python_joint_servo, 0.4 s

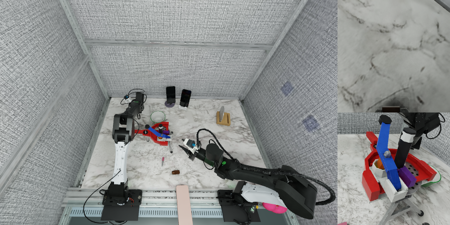R joints 50 71 22 37 -3 -16, 236 -11 175, 59 78 -22, 80 -54 26, 30. L joints -4 147 116 -27 -34 -42, 602 359 19, 48 53 -70, 75 -67 1, 15. Camera -100 82 882, 62 -2 -79, 0 -100 2
right.servo_j([0.875, 1.241, 0.379, 0.646, -0.055, -0.274])
right.gripper.move(0.030)
left.servo_j([-0.062, 2.563, 2.030, -0.477, -0.592, -0.735])
left.gripper.move(0.015)

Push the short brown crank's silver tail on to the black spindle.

right.servo_j([0.791, 1.237, 0.313, 0.767, -0.177, -0.431])
right.gripper.move(0.054)
left.servo_j([-0.067, 2.525, 2.058, -0.549, -0.589, -0.735])
left.gripper.move(0.000)
